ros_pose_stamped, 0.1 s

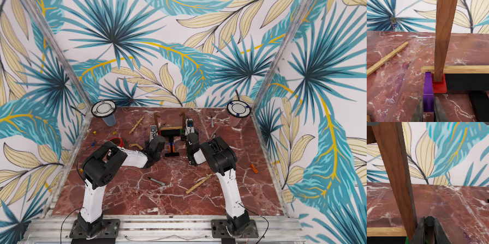R 526 -105 82, 99 11 -10, 11 -99 0, 13. L 456 89 64, 91 13 -40, 12 -99 -4, 13. Camera -110 -60 911, 63 -2 -78, 0 -100 2
right_pose: {position: {x: 0.5259, y: -0.1053, z: 0.0818}, orientation: {x: -0.742, y: -0.041, z: -0.669, w: 0.036}}
right_gripper: {position: 0.0132}
left_pose: {position: {x: 0.4563, y: 0.0891, z: 0.0640}, orientation: {x: -0.837, y: -0.040, z: -0.544, w: 0.052}}
left_gripper: {position: 0.0132}

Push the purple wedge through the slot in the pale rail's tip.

right_pose: {position: {x: 0.5248, y: -0.1035, z: 0.0815}, orientation: {x: -0.742, y: -0.047, z: -0.667, w: 0.042}}
right_gripper: {position: 0.0000}
left_pose: {position: {x: 0.4555, y: 0.0826, z: 0.0659}, orientation: {x: -0.835, y: -0.047, z: -0.547, w: 0.034}}
left_gripper: {position: 0.0000}
